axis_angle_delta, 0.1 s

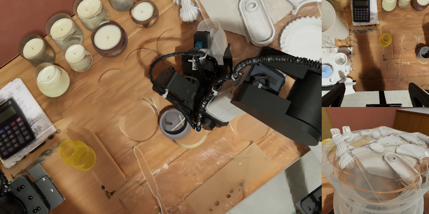R 414 -195 73, 64 -71 -30, -73 -68 6, 66. L 284 257 316, 46 -2 -89, -4 -100 0, 93. Camera 6 10 919, 40 -3 -92, -55 -80 -22

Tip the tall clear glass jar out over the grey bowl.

right position: -3.9 2.5 2.8; rotation: 0.64 0.77 0.08 11.2; gripper: 2.5
left position: 0.0 0.0 0.0; gripper: 9.4
